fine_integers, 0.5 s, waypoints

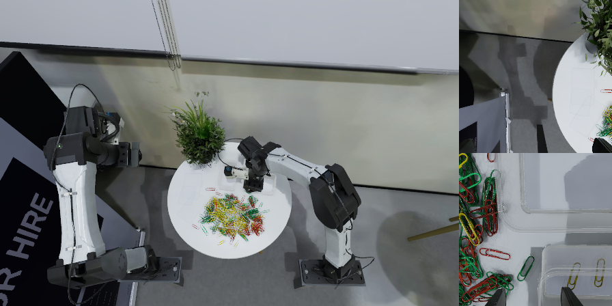R 299 -36 46, 0 20 -98, 99 -12 -3, 44. L 271 352 306, 47 -1 -88, 1 -100 2, 92. Camera -106 18 924, 53 3 -84, 2 -100 -2
29896,-3631,4611,-22380,-19691,-1974,4447,27063,35191,30626,30329,279,7642,9220

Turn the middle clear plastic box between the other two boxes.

30971,-4378,9993,-22561,-19629,-2691,4478,27088,35194,30652,30325,278,7669,9220
